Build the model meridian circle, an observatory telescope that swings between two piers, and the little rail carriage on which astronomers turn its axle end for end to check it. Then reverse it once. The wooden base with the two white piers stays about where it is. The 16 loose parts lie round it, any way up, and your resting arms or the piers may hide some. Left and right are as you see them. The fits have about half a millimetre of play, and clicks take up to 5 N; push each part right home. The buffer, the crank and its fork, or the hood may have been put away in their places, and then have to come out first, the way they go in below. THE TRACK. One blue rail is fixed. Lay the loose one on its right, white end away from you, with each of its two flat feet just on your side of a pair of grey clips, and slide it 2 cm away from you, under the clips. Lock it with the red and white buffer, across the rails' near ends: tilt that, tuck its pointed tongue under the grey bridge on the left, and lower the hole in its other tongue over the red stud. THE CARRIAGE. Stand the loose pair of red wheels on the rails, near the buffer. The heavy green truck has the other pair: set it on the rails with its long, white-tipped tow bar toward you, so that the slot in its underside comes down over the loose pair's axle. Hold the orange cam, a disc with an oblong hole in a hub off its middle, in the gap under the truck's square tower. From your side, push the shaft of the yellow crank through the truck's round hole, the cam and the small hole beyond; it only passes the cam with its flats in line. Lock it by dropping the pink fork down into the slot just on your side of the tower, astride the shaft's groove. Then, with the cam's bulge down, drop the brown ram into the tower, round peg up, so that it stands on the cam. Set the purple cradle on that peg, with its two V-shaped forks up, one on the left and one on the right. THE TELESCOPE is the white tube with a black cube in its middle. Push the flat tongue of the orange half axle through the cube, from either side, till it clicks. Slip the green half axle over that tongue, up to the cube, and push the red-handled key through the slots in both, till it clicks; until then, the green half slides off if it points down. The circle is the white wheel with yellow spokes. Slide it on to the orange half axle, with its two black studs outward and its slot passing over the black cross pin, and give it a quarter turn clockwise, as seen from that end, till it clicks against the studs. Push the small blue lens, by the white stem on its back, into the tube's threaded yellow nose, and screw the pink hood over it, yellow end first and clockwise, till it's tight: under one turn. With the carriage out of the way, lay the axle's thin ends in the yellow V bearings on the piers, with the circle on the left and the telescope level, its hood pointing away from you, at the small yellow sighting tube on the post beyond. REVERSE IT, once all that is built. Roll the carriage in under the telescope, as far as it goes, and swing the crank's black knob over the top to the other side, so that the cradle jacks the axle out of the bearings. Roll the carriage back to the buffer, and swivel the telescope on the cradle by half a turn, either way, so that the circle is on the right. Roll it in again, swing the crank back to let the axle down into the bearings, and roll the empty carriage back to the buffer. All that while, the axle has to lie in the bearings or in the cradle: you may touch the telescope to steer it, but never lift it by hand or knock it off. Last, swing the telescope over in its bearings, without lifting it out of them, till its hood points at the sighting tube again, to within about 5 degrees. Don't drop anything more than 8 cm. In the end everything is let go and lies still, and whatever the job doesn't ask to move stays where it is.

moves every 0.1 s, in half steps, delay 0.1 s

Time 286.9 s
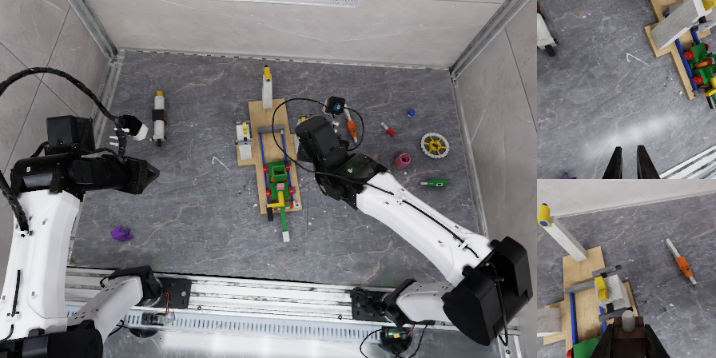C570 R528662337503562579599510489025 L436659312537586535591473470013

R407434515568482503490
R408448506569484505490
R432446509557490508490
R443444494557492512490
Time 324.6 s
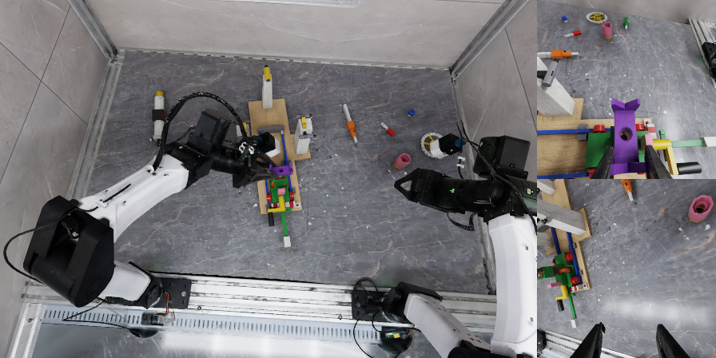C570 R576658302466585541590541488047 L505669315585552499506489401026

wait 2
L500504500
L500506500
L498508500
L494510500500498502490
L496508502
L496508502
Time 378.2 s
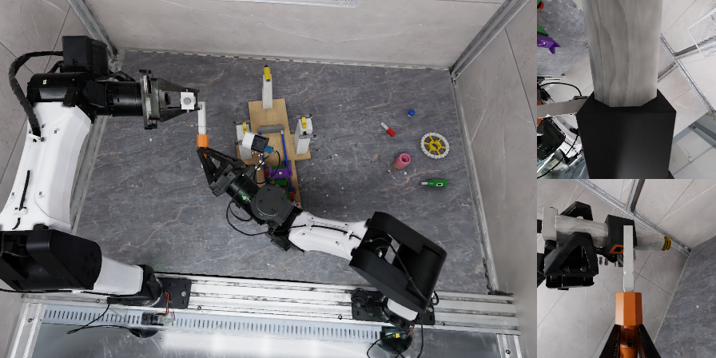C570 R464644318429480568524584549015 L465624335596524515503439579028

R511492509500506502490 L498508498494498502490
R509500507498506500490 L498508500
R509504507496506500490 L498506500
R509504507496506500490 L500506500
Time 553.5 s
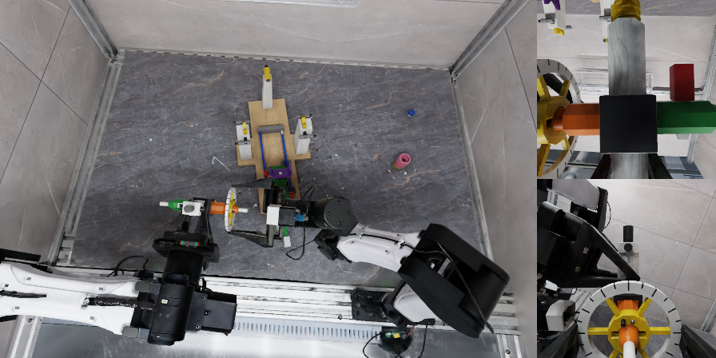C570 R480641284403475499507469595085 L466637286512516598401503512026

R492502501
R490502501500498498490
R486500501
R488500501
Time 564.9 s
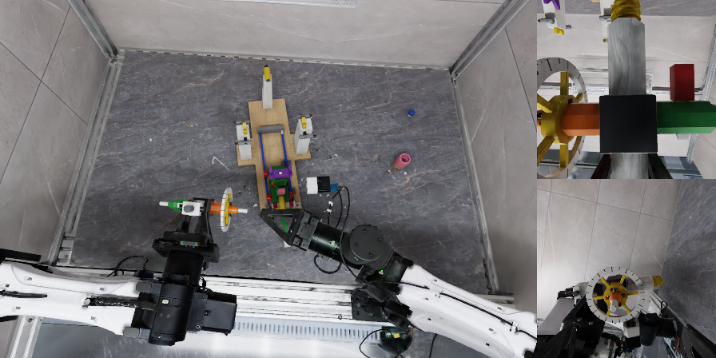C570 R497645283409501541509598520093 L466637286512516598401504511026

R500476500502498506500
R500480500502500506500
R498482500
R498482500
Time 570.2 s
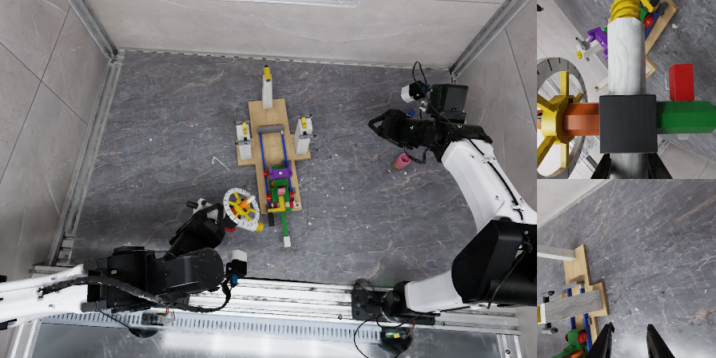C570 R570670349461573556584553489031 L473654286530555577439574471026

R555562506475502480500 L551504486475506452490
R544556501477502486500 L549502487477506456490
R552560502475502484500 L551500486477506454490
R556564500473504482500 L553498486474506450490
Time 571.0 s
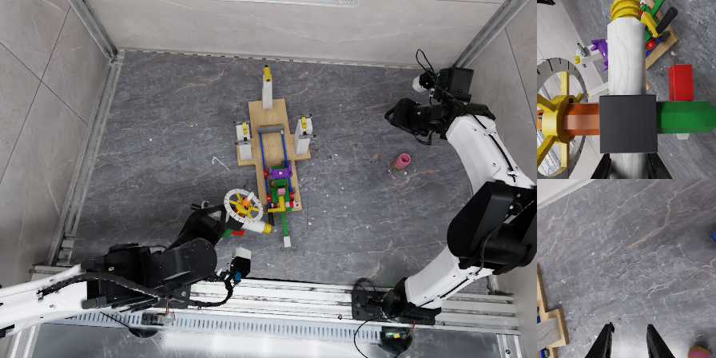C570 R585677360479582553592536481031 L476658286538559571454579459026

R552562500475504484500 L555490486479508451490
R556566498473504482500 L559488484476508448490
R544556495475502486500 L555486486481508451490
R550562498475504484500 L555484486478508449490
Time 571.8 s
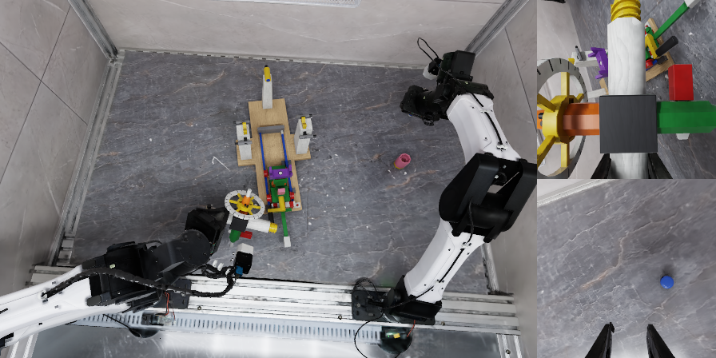C570 R600684372498587549595517475031 L478662285546561565471579446026

R542556493475504488500 L557472488482510449490
R539560485473504490500 L557472488482510447490
R537560479473504490500 L561470486482510443490
R535556488475504490500 L561472488480510439490
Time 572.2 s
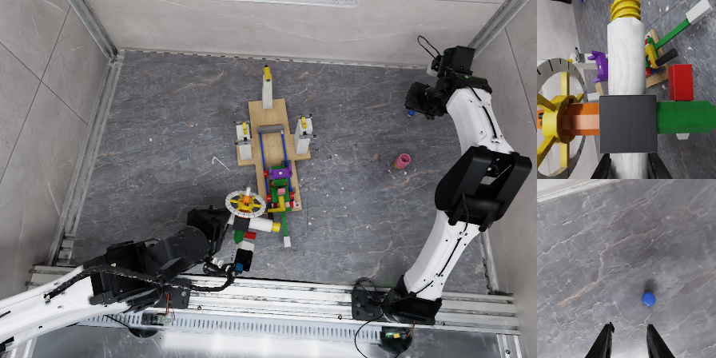C570 R607687377506588547596509472031 L479664285551560562481578440026

R533558484475504490500 L561470488478510437490
R522556474474502494500 L563464488477510435490
R512552467476502498500 L563460486479512435490
R505546462476500502500 L563458484479512433490
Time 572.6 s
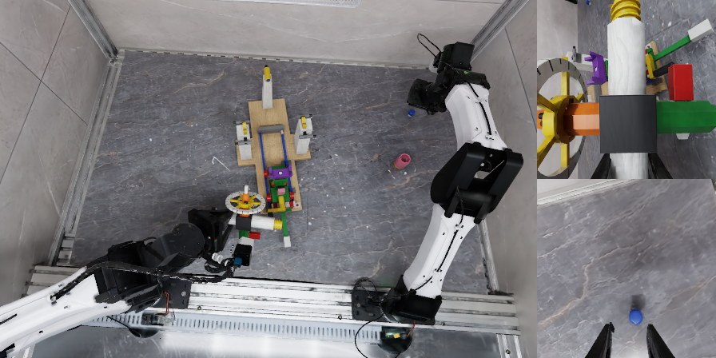C570 R611688380512588546595502470031 L481667286557559558493573432026

R503544462478500504500 L561458486479512433490
R501544464478500504500 L561456486481512433490
R501544464480500503500 L561452486481512435490
R502540468482500503500 L563448486483514435490
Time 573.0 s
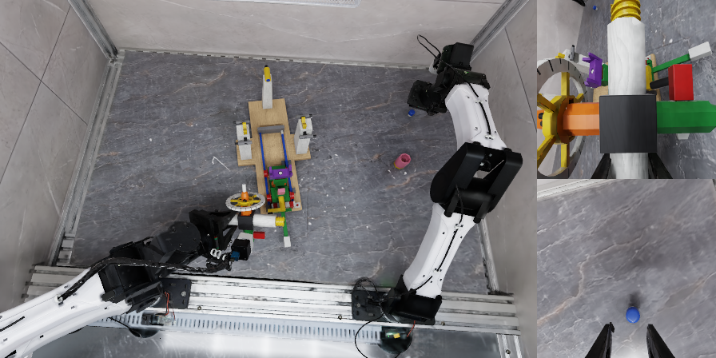C570 R611690379513589543595501470031 L482670286563556555507566425026

R500530476486500503500 L561444486485514435490
R497522482490500503500 L557444486488514437490
R495516488492500503500 L555442486490514441490
R496508494 L551438486494516444490
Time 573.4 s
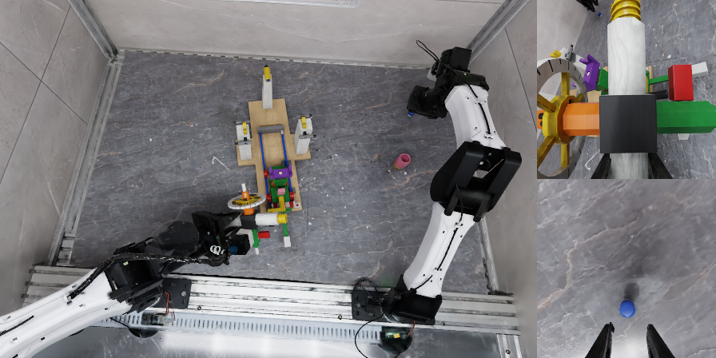C570 R612693376512592538595500469031 L485672286568551552518557420026

R498502498 L549434487496516448490
L545434487499516454490
R498496504 L543434485503518460490
R498496504 L541436485505518464490
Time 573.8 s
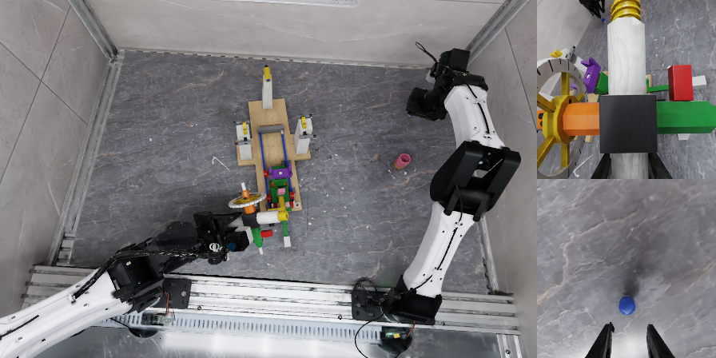C570 R612695375511593536595500469031 L486672286572548551524552418026

R498496504 L539438485506518466490
R498496504 L537440485506518468490
R498496504 L535442488506516470490
R498496504 L529448490506514474490
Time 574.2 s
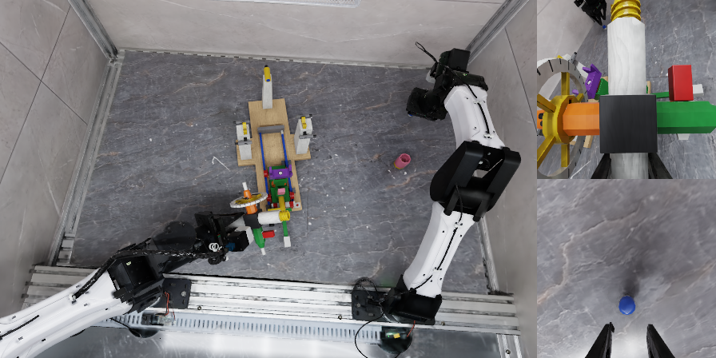C570 R612695375511593536595500469031 L487670285575545549525550417026

R500496504 L526454492506512477490
R500496504 L520462495507508481490
R500496504 L514472497505506488490
R500498502 L508482499505502492490
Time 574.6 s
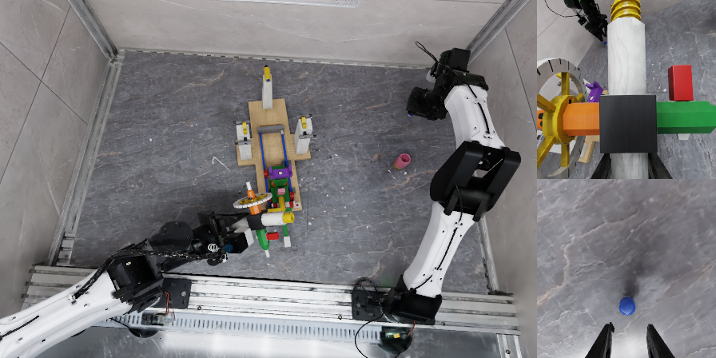C570 R612694375511592536595500469031 L490666284581537546525549416026

L504490500
L500496502
hold
hold
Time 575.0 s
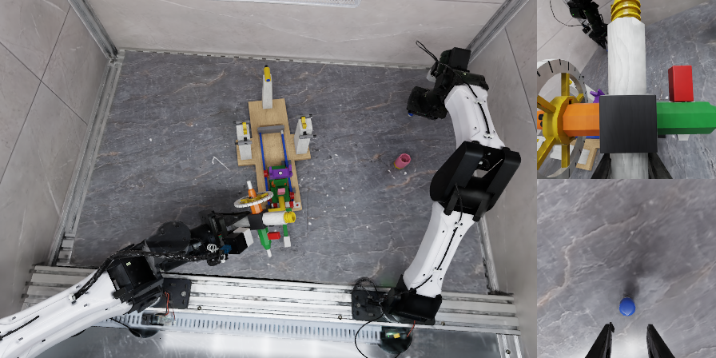C570 R612694376511592537595500469031 L491663284582534546526549417026

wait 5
R500510504
R501518508
R501526510
R501524512502500498500
R501516512
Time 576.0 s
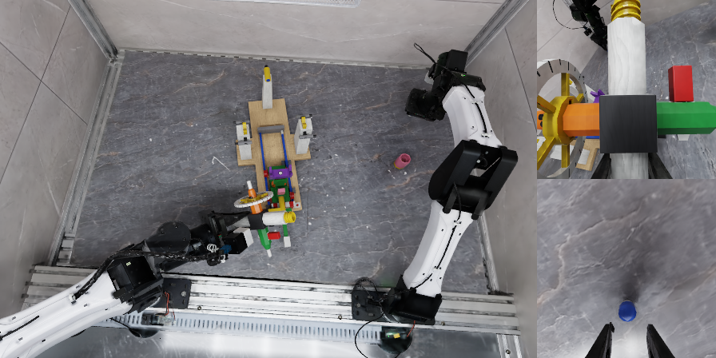C570 R612697376511593535595500469031 L491663284582534546526549417026

R501508514506500498500
R503508512506500498500
R503514510
R503518508
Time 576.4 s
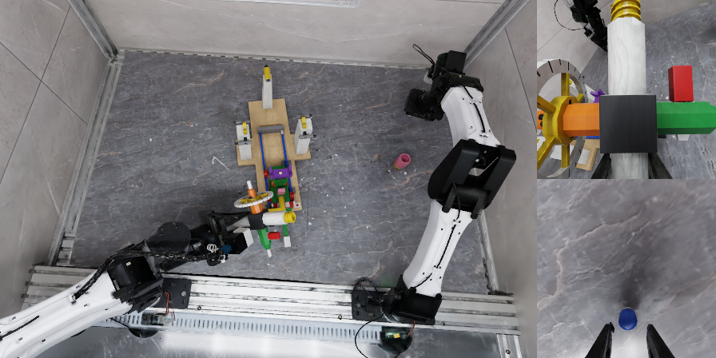C570 R612698377512592537595500469031 L491663284582534546526549417026

R502524506
R502524506
R502518506
R500510504
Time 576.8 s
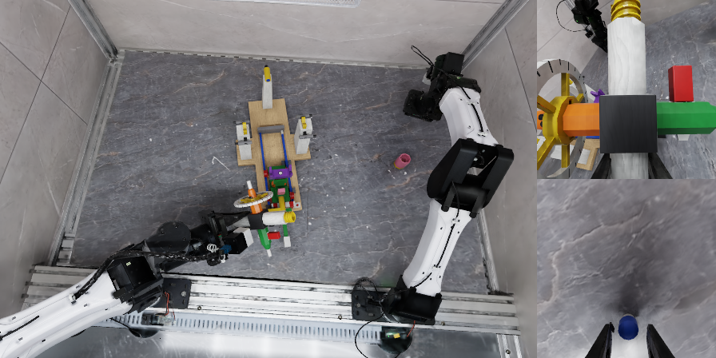C570 R612700378511592536595500469031 L491663284582534546526550417026

R500504504
R500502506
R500502504
hold
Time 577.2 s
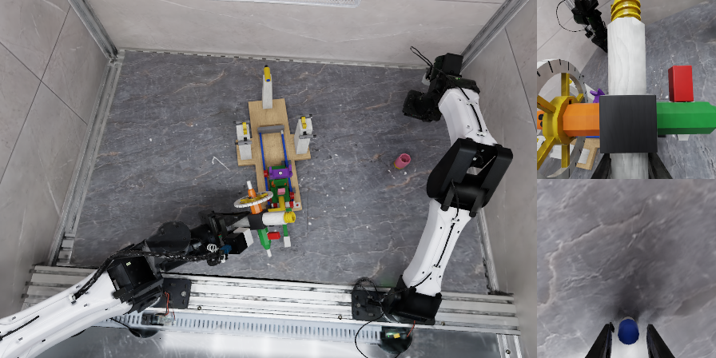C570 R612701378512592537595500469031 L491664284582534546526549417026

R502504500
R502504498
hold
hold
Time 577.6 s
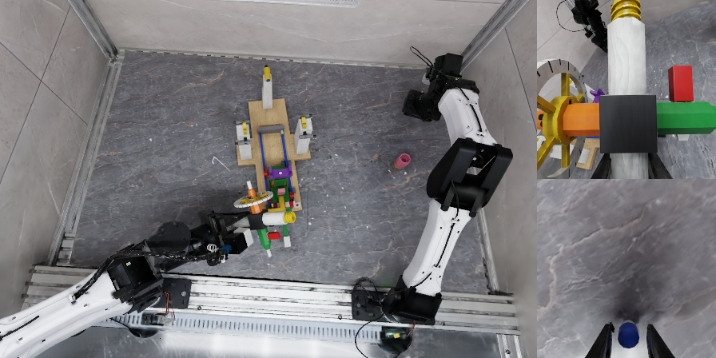C570 R613701379512592538595500469031 L491664284582534546526549417026

hold
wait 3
R500500498
R498502496
R498502496
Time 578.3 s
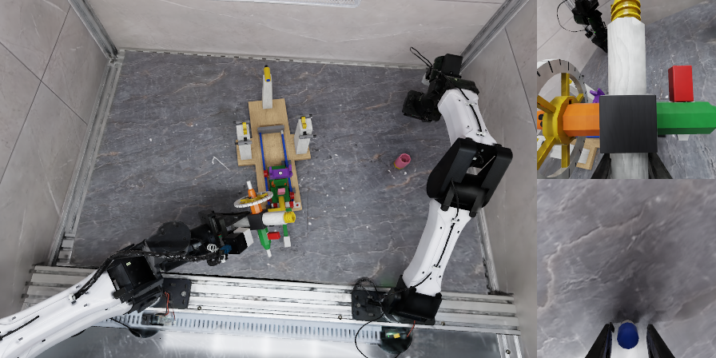C570 R613702378512592537595500469031 L491664284582534546526549417026

R498498498
R500490502
R502488504
R502486504
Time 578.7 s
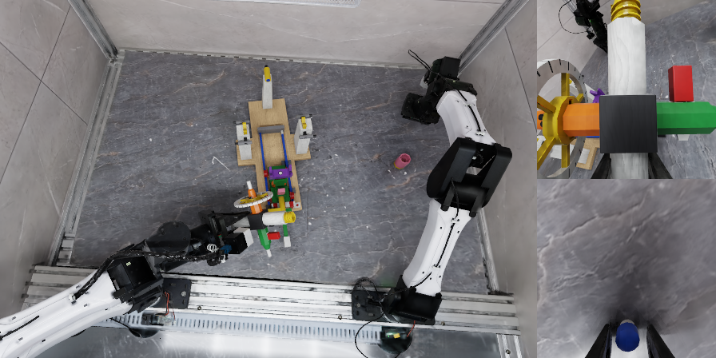C570 R612704377512593536595500469031 L491664284582534546526549417026

R500486504
R500486504
R500488504
R502488502
R500488502
R500488502
R500488502
R500488502
R500488502
R500488502
R500490502
R500494500
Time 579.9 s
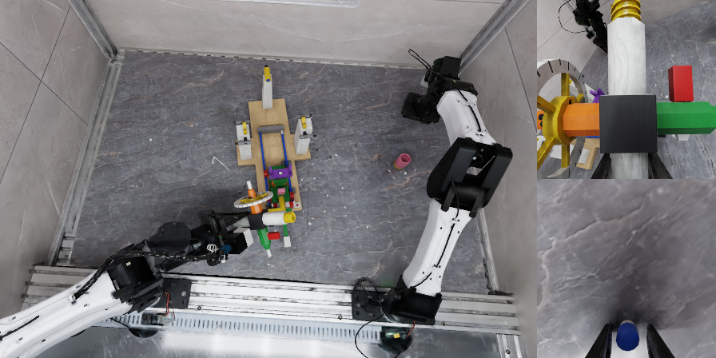C570 R612703378512592537595500469031 L491664284582534546526549417026

hold
hold
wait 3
R500502500500500502495
R500502500500500502495
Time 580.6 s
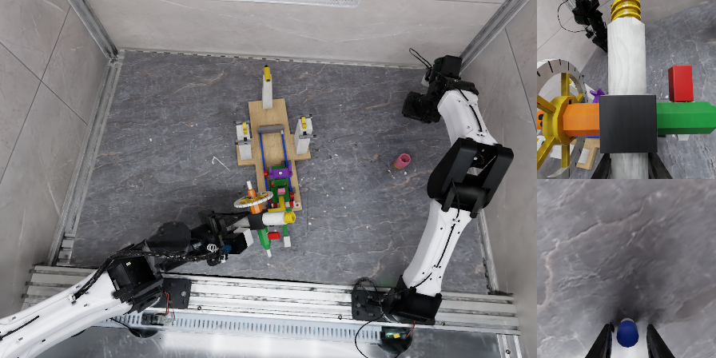C570 R612702378512592537595500469029 L491664284582534546526549417026

R500502500500500500490
R498500502500498500490
R498502502500498500490
R500502500500500502491
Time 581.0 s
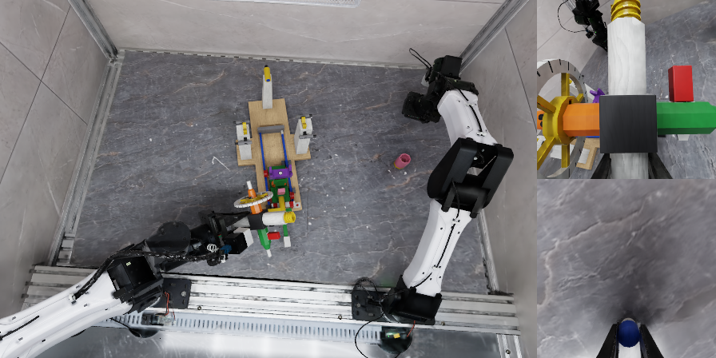C570 R612702378512592537595500469017 L491664284582534546526549417026

R500500500500500500492
R500500500500500500495
R498500502500500500495
R500500500500500500505
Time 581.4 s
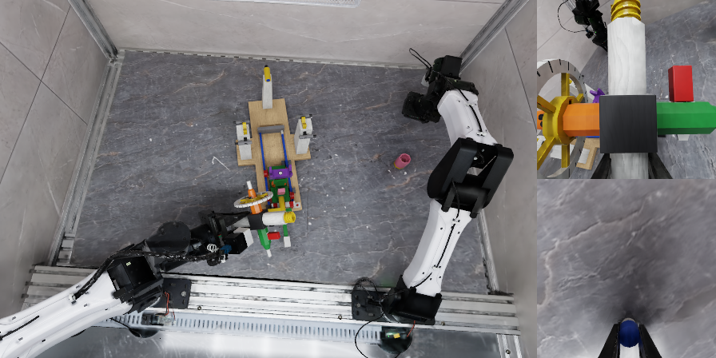C570 R612702378512592537595500469016 L491664284582534546526549417026

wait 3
R498484496
R497470490
R495456486
R495444482
R495458484
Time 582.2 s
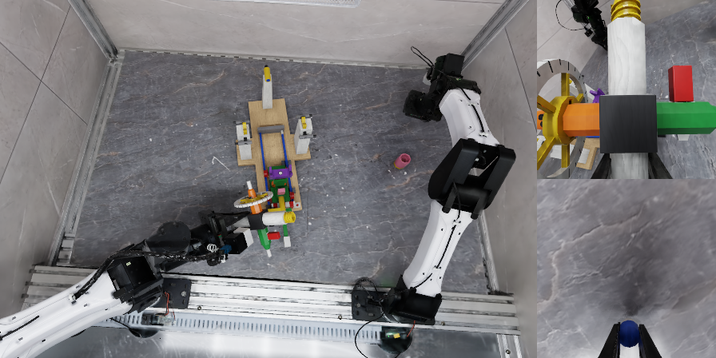C570 R612698377512592538595500469016 L491664284582534546526549417026

R495480486
R497496488
R497502490
R497502492
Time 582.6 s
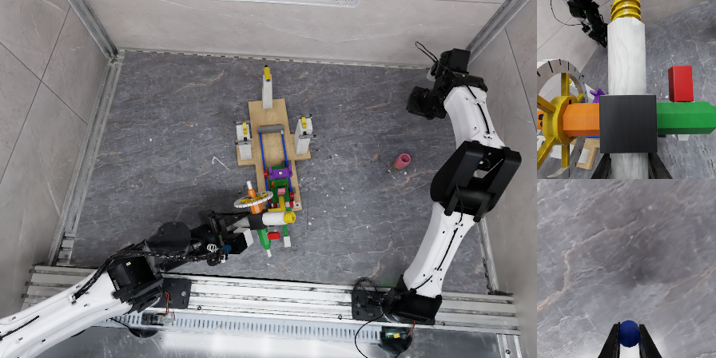C570 R612694376512591539595500469016 L491664284582534546526549417026

R498502494
R498500496
hold
hold
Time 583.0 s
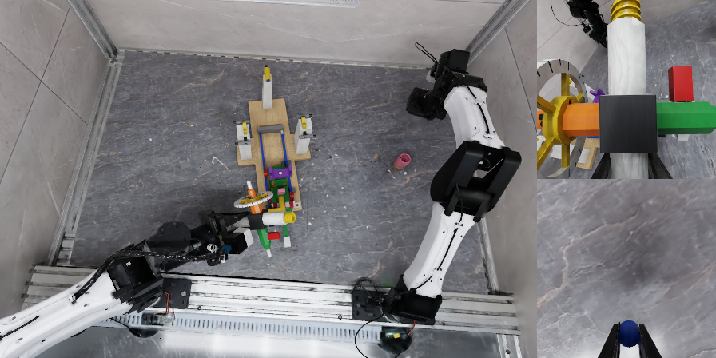C570 R612695375512592537595500469016 L491664284582534546526549417026

hold
R500496504
R500496504
R500496504
R500498504
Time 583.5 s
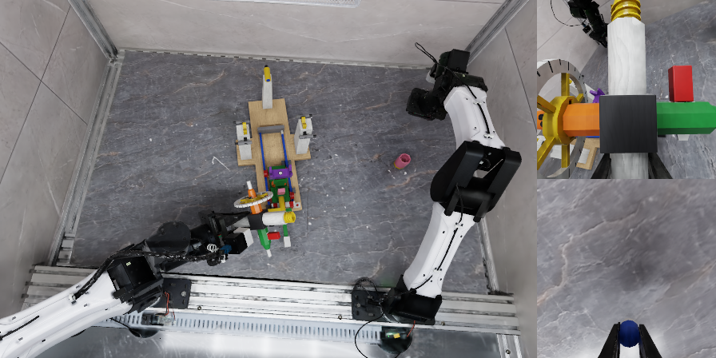C570 R612695375512592537595500469016 L491664284582534546526549417026

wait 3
R492494495504494502500
R481488487506488504500
R470484474510482503500
R462476471514476505500
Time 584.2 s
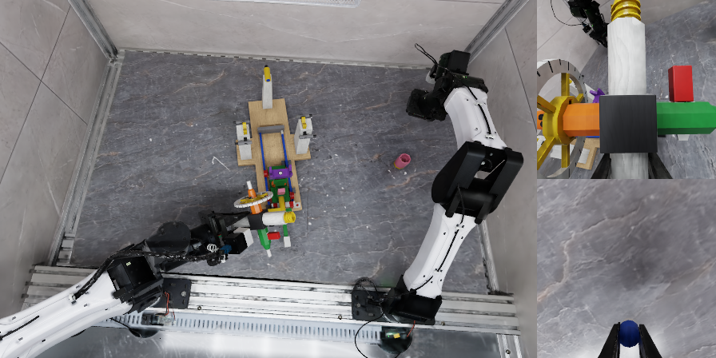C570 R611694373511592537596500471016 L491664284582534546526549417026

R456470471519470507500
R452468475523466506500
R450472475523464506500
R448476474523464508500
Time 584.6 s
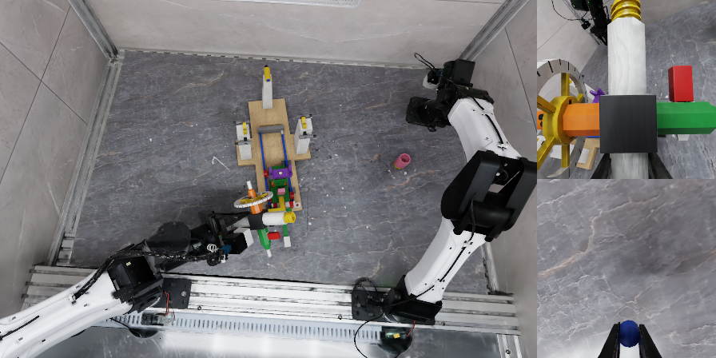C570 R605689366504590544598504482016 L491664284582534546526549417026

R448476474523464508500
R448478472523464508500
R448476470521464509500
R448476470521464509500
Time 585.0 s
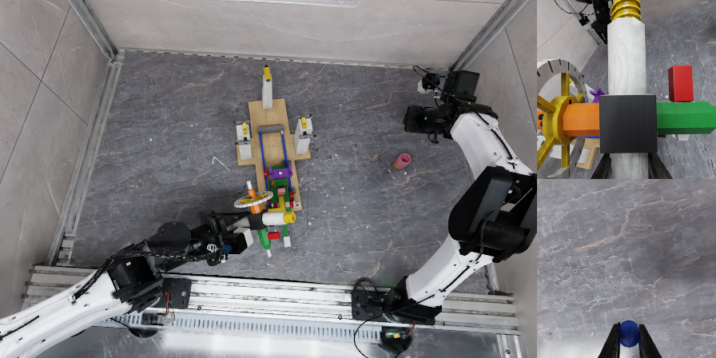C570 R599685360494586551600508498016 L491664284582534546526549417026

R446476468521462509500
R445480464521462511500
R443482462521462511500
R443484460519462511500
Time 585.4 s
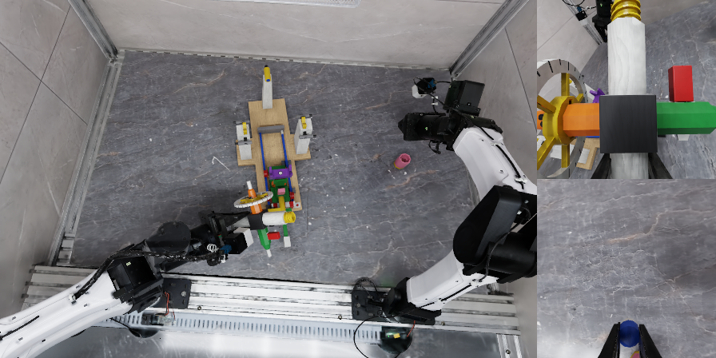C570 R592680354483581557598511514016 L491664284582534546526549417026

R443482460519462509500
R443482458519462509500
R443484456521462511500
R441486454519462511500
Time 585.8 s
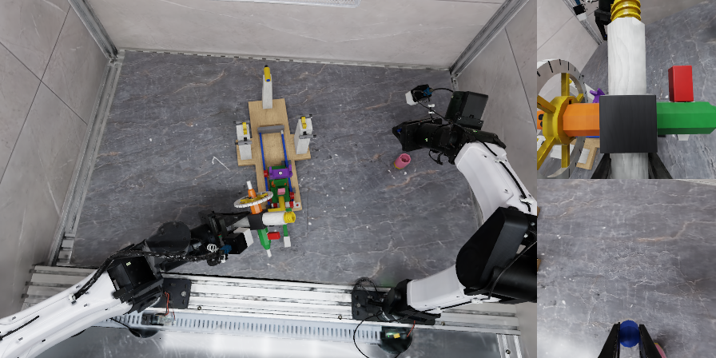C570 R585676348472575560595512530016 L491664284582534546526549417026

R439486454519462511500
R439486456519460511500
R437486452519460511500
R436488450517460511500
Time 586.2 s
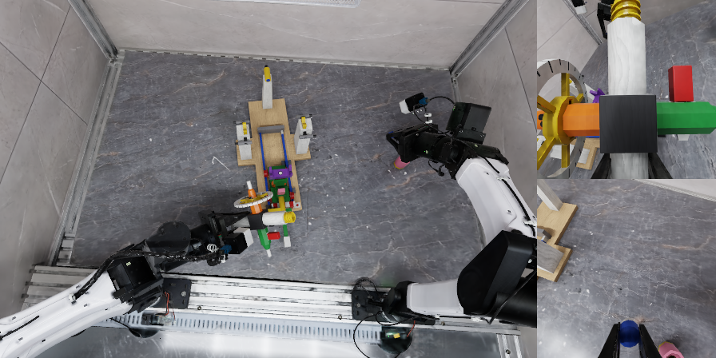C570 R578671341461569561588511545016 L491664284582534546526549417026

R436488448517460511500
R436488448517460511500
R436490446515460513500
R436492444515460513500
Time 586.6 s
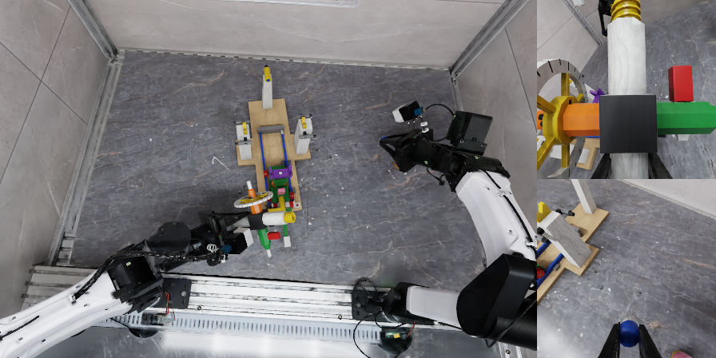C570 R571667335450562560580507560016 L491664284582534546526549417026

R436494442513460513500
R436494438511460513500
R437494436511460513500
R437496434509462513500
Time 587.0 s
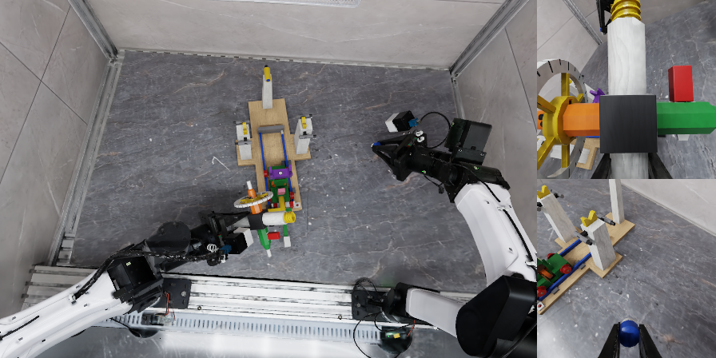C570 R563662329439555557569502572016 L491664284582534546526549417026

R437498434509462515500
R437496434507460516500
R439496434507460516500
R441496434507462516500
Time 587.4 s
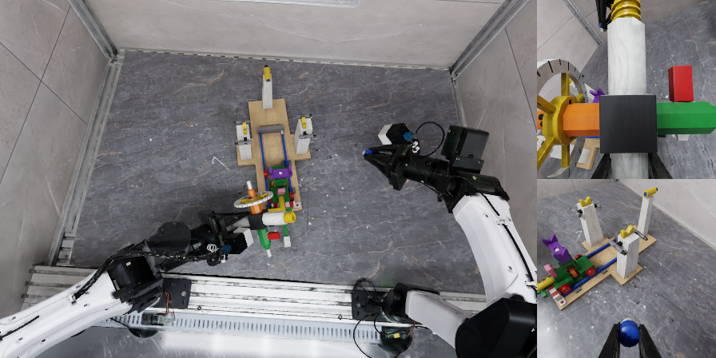C570 R556658322429549551557496582016 L491664284582534546526549417026

R441496432507462516500
R441496430507462516500
R443496432505462516500
R443496432505462516500
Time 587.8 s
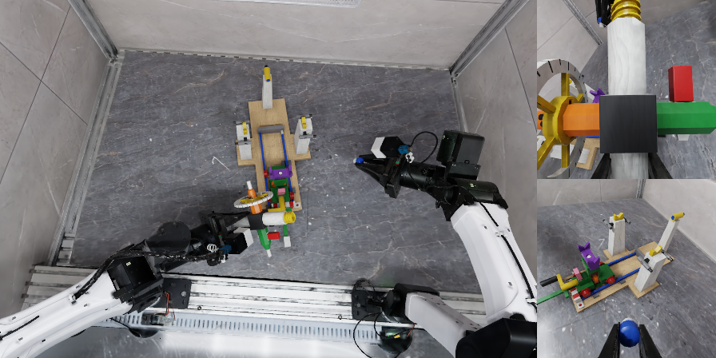C570 R549654315420542543543489590016 L491664284582534546526549417026

R445496432503462514500
R447496432503462514500
R449496431503462516500
R449492431505464516500
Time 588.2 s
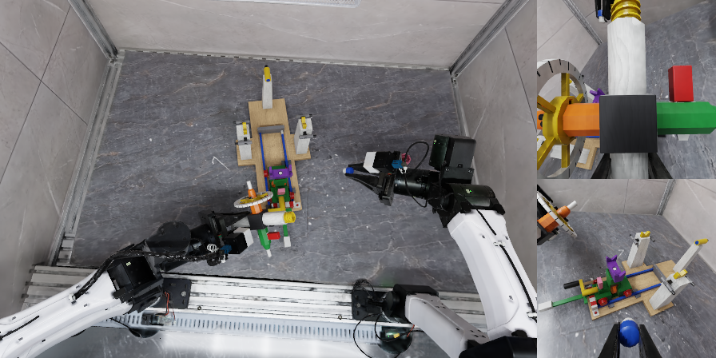C570 R541650307413538532528483594016 L491664284582534546526549417026

R451490431505464516500
R453490429503464516500
R455494431501464516500
R455494433501464516500
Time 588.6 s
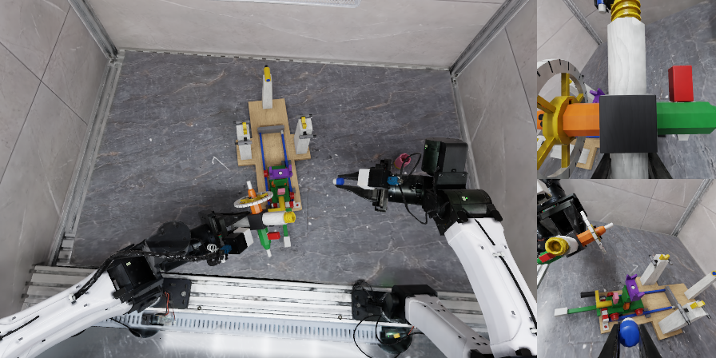C570 R534646299408532521513474596016 L491664284582534546526549417026

R455492433501464514500
R455492433501464514500
R457490437501464514500
R458488439503466514500
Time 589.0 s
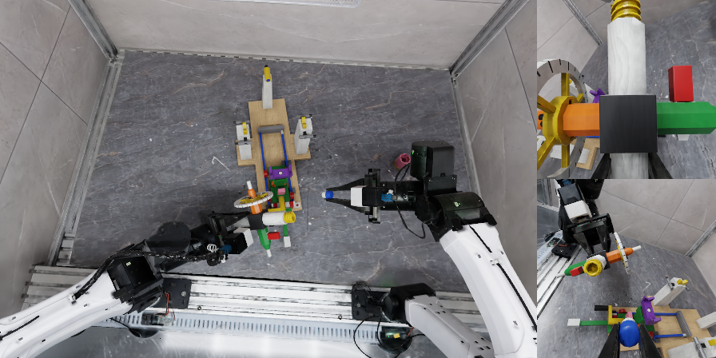C570 R527643291404528508498467594016 L491664284582534546526549417026

R460488445501468512500
R465488452501472512500
R476494468499480510500
R479500479499486508500
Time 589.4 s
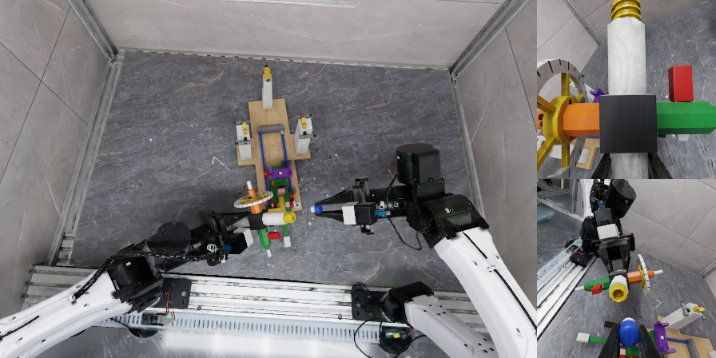C570 R521641283403526496486462592016 L491664284582534546526549417026

R477506484497488508500
R477512486492490507500
R479522491488492505500
R482528495486496503500
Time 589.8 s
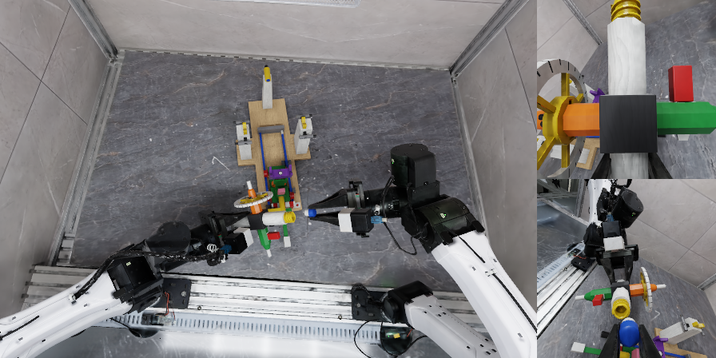C570 R518639281403523492483457589016 L491664284582534546526549417026

R484530497486496503500
R484532499486498501500
R484532501488500499500
R488530501488500499500
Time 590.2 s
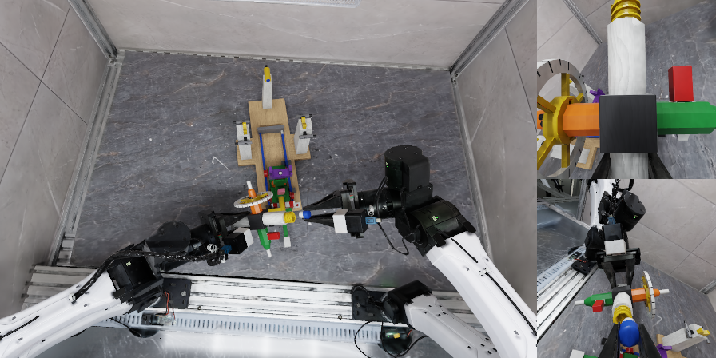C570 R516640281403521490482457589016 L491664284582534546526549417026

R494530502488500497500
R498528502488500497500
R498528502488500497500
R498528502488500497500
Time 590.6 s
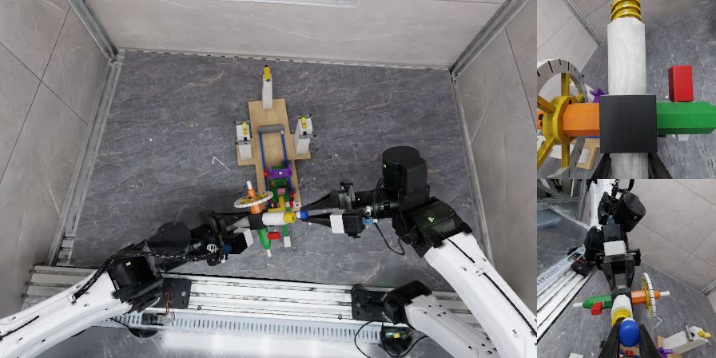C570 R515640281403521490482457589016 L491664284582534546526549417026

R498528500488500497500
R498526500488500497500
R500520498492500499500
R500508500
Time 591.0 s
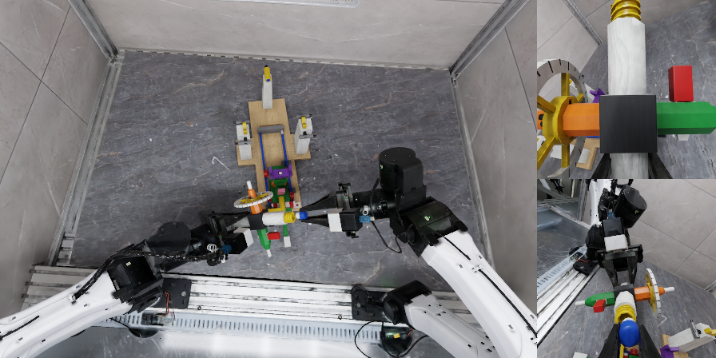C570 R514643281403522490482461590016 L491664284582534546526549417026

hold
hold
hold
R498500498
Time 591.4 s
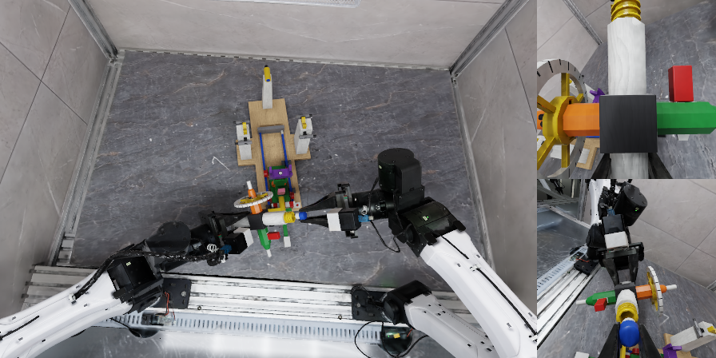C570 R514644281403522490482462591016 L491664284582534546526549417026

R498502498
R496502496498502500500
R496504496
R496502498
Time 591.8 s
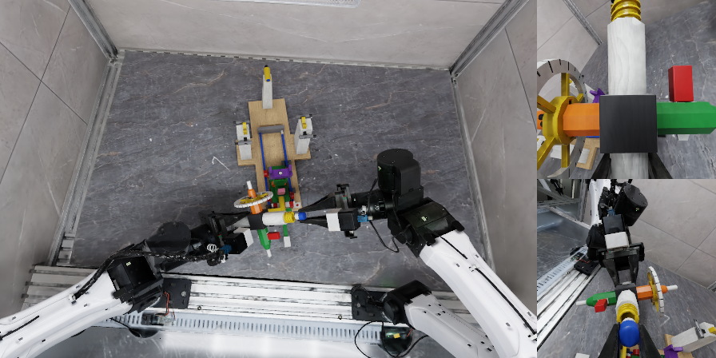C570 R514644281403521489482463591016 L491664284582534546526549417026

R496498500
hold
hold
hold
